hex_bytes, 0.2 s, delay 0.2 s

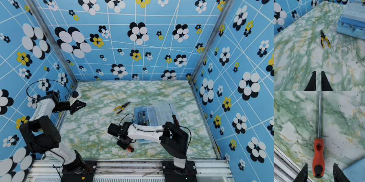R -79 841 247, -9 99 6, 57 0 83, 43. L -365 707 458, 75 51 42, 50 -2 -87, 11. Camera 901, -1 77 63, 100 1 0

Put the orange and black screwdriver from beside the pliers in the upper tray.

7DE80A8857F67FC80487F800800800800800800E2E
